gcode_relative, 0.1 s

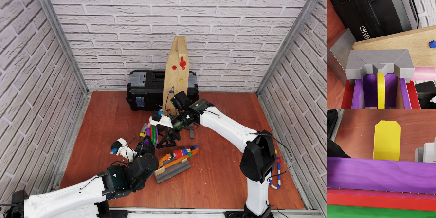R 275 82 202, -28 76 -59, 95 15 -26, 87. L 238 131 235, 95 -8 -31, 26 -39 88, 42. Camera -116 65 887, 63 -1 -78, 1 -100 1

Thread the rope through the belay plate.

T1 G91 G1 X-0.8 Y-7.3 Z-1.2 A0.0 B0.0 C0.3 S87.8
T2 G91 G1 X-0.5 Y-0.8 Z-0.1 A0.0 B0.0 C0.0 S0.0
